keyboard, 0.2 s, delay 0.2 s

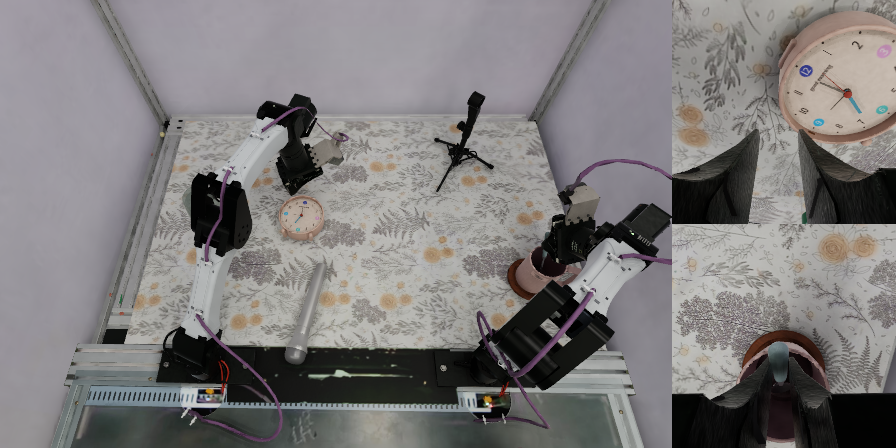R 449 802 418, -19 67 72, 97 1 25, 11. L -128 857 617, 16 99 6, 32 1 -95, 28. Camera 945, -2 86 51, 100 2 0

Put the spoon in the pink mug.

R> d1 w1 z19 L> d4 f17 x1
